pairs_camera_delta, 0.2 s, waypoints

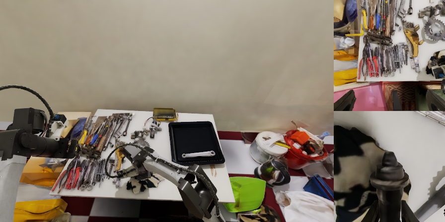R -130 317 826, -15 54 83, -29 -82 48, 30. L -383 143 606, -2 28 96, 100 5 0, 93. Camera 858, 4 -70 -71

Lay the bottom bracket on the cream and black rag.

R: position x=-5 y=+2 z=+3 rotation rx=+0.7 ry=-0.6 rz=+0.7 grip=-30 | L: position x=+0 y=+0 z=+0
